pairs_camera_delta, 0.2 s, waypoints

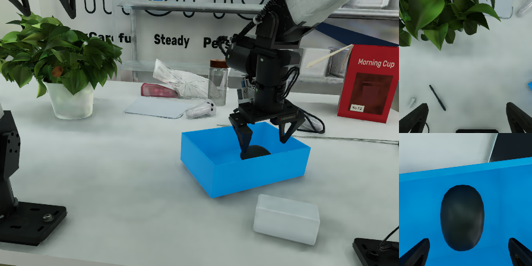R 139 20 589, 3 83 55, 94 -21 25, 92. L -307 -249 555, 1 67 74, 99 8 -8, 94. Camera 281, 4 -94 -35

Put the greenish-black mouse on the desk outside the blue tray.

R: position x=-6 y=+27 z=+16 rotation rx=+0.1 ry=+0.0 rz=+0.0 grip=+1 | L: position x=+0 y=+0 z=+0
